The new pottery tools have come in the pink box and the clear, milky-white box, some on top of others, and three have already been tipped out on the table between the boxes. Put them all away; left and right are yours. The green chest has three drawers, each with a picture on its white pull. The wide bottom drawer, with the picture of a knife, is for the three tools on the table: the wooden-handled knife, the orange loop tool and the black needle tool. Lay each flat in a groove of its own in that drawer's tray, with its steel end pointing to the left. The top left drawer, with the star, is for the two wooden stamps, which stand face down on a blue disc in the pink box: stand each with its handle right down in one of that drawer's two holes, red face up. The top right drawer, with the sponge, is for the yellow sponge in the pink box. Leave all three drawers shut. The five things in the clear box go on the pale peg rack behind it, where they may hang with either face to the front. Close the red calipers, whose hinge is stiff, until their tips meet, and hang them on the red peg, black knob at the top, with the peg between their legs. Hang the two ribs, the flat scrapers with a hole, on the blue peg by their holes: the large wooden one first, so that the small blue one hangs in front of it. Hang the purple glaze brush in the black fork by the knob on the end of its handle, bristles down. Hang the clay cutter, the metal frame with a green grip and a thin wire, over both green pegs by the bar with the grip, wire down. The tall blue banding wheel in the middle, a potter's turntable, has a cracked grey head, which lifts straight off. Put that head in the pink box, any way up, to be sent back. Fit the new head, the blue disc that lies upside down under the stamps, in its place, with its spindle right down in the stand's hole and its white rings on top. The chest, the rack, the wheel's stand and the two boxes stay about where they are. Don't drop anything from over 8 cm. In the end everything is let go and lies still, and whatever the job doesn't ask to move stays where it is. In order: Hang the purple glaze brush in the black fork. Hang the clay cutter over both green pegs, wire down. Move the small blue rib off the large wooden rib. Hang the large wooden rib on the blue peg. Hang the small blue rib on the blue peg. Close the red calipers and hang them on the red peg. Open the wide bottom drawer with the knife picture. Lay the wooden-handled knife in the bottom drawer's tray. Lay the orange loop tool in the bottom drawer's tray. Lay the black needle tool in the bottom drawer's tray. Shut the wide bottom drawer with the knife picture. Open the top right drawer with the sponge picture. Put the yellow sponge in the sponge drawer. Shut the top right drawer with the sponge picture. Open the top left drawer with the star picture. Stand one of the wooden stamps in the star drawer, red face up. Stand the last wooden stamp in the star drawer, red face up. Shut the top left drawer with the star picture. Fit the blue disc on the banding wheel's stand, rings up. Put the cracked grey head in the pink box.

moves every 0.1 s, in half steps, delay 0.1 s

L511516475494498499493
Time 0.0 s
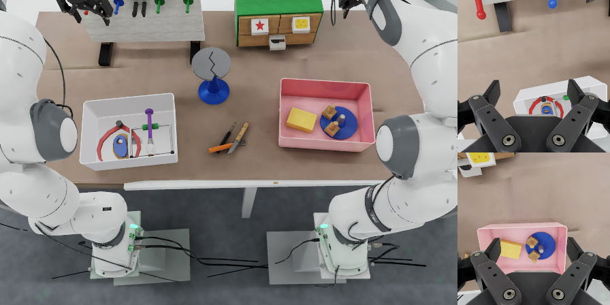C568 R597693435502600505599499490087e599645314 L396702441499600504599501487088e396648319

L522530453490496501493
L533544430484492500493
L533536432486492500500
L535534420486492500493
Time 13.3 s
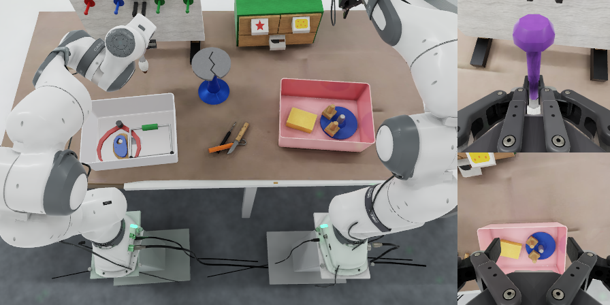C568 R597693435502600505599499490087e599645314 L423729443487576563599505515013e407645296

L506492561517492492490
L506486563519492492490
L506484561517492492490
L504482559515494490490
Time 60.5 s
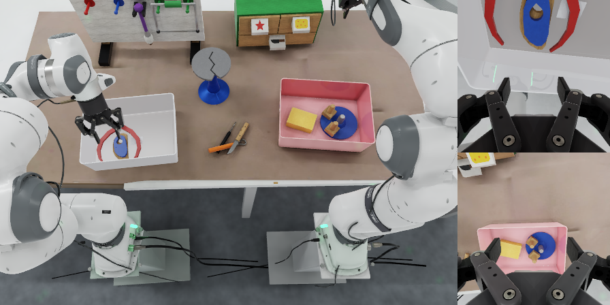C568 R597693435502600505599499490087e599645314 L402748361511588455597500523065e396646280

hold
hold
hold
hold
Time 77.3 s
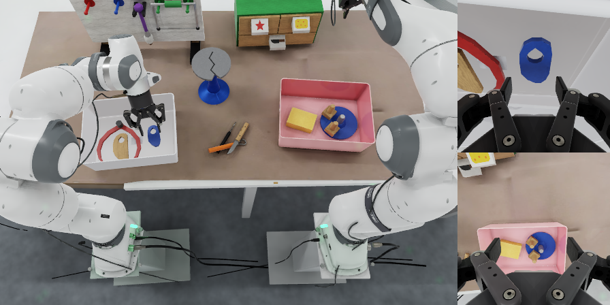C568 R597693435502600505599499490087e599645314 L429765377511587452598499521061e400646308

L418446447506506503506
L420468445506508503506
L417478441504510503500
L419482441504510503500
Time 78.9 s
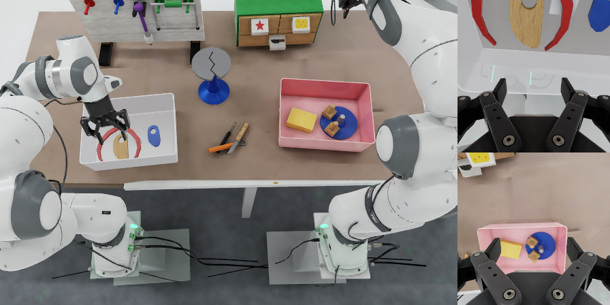C568 R597693435502600505599499490087e599645314 L405750360510587452598499519073e396646281

L474504486504508503500
L477506489504508503500
L479506491503506504500
L481508491503506504500
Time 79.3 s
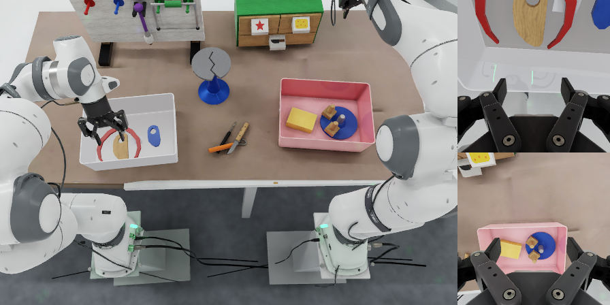C568 R597693435502600505599499490087e599645314 L404749359510587453598498519073e396646280

L481508491503506504500
L481508491503506504500
L485506494504506503500
L490504497
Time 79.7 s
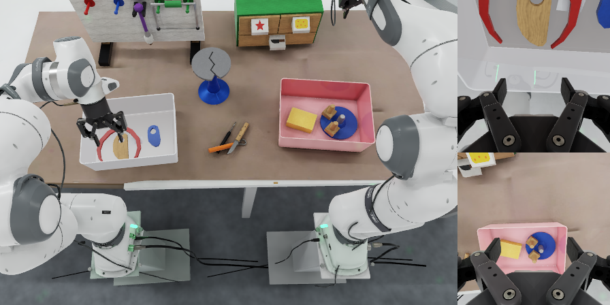C568 R597693435502600505599499490087e599645314 L402749358509588453599500517073e396647279

L496504501
L499504504
L501504506
L501504504
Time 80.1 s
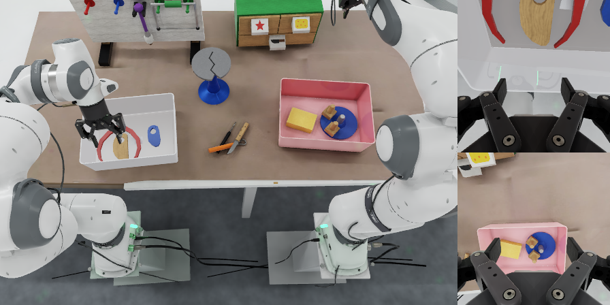C568 R597693435502600505599499490087e599645314 L401750358508588454599500516073e396647277

L501502504
hold
hold
L501528510
L499554520
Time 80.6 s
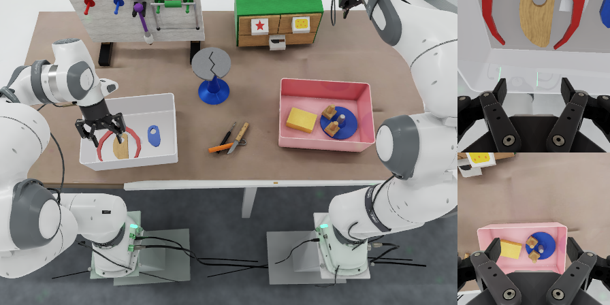C568 R597693435502600505599499490087e599645314 L401750358508589454599500516073e396647278

L499578524
L498590528494502501500
L499570522492502501500
L502562518492502501500
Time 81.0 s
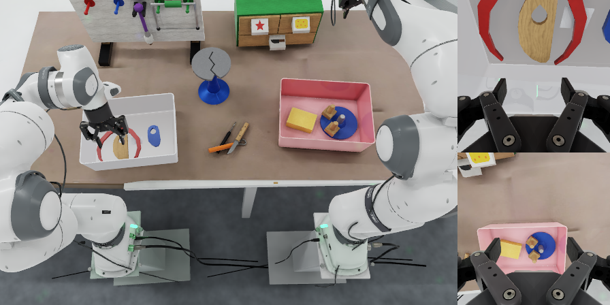C568 R597693435502600505599499490087e599645314 L401759361507590457599499515073e396646282

L502556516492502501500
L502540514
L501540510
L501540508
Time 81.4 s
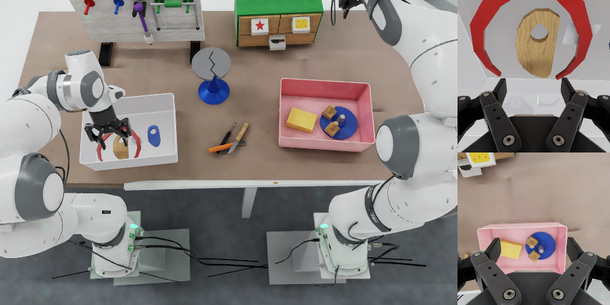C568 R597693435502600505599499490087e599645314 L401766363507589455599500515073e396645290

L501534506
L501534504
L502530502
L502530502
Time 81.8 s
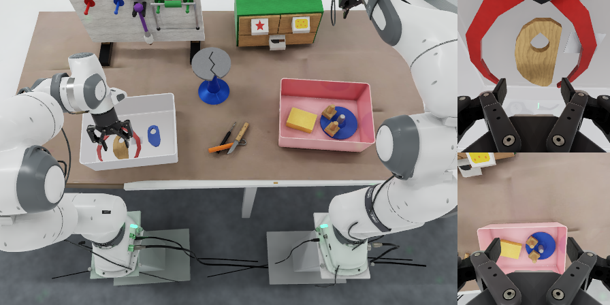C568 R597693435502600505599499490087e599645314 L401771363507589455599500514073e396645293

L502526502
L502526502
L503526504
L503524504
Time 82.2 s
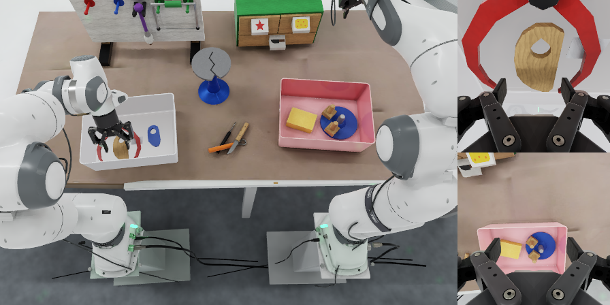C568 R597693435502600505599499490087e599645314 L401773363507589455599500514073e396645295

L503522504
L504518503
L504514503
L504510503
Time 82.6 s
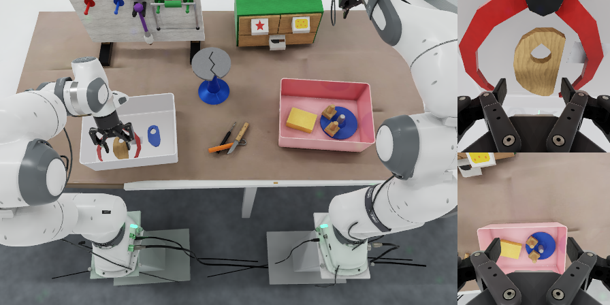C568 R597693435502600505599499490087e599645314 L401775363507589454599500514073e396645296

L503510504
L503510504498498500460
L503508504498498500460
L503506504498498500460
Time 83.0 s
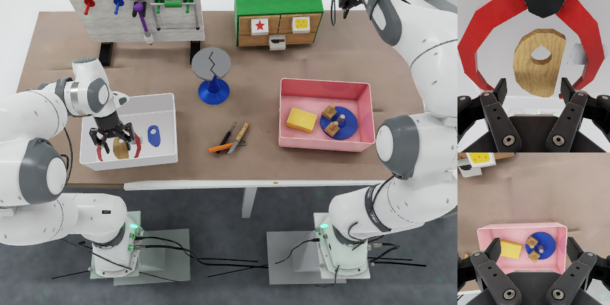C568 R597693435502600505599499490087e599645314 L401776363506589454599500514064e396645297

L504502503498498500460
L504502503498498500460
L504502503498498500460
L504502503498498500460
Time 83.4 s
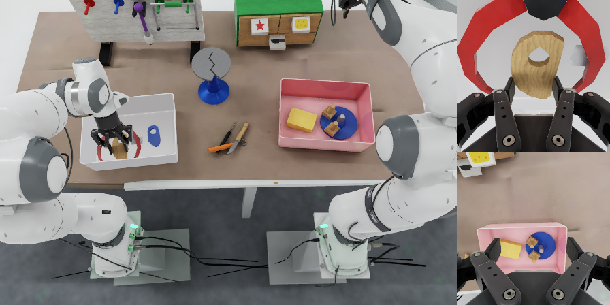C568 R597693435502600505599499490087e599645314 L401776363506589454599500514053e396645297

L504502503
L504502503
L504502503
L504502503
L504502503
L504502503
L504502503
L504502503
L504502503
L504502503
L504502503
L504502503
L503454506
L501406508
L500362512500500500490
L498332514
L499332526516502502490
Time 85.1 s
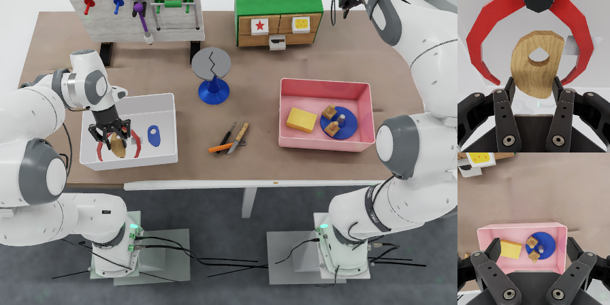C568 R597693435502600505599499490087e599645314 L401767365507587452599500514053e396645295

L497344536524504505490
L499370556535506509490
L499390570541510511490
L501404585545512514490
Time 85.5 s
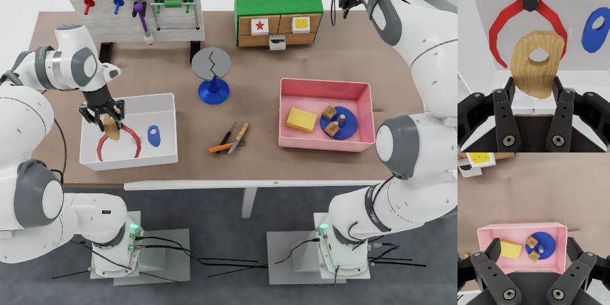C568 R597693435502600505599499490087e599645314 L402747374505593463599499511053e397645286

L502414595551512513490
L503416601553512513490
L503416601553512513490
L504420593549512512490
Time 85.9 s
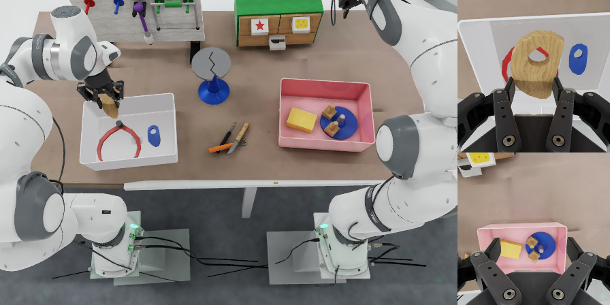C568 R597693435502600505599499490087e599645314 L402736390497599486600503505053e397646281

L503424585547512510490
L501436567539510509490
L499442566537510509490
L499446568539512509490
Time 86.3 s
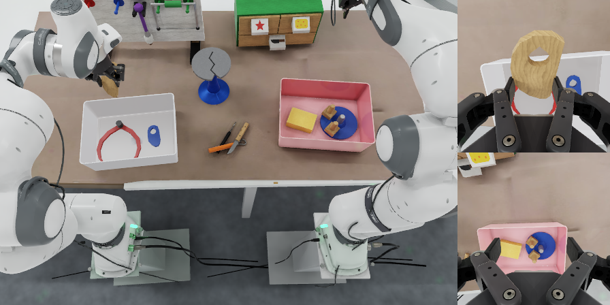C568 R597693435502600505599499490087e599645314 L403728405493599509600507500053e398646280

L498450562535510509490
L497458566537510509490
L495466572537512509490
L493474566533510508490
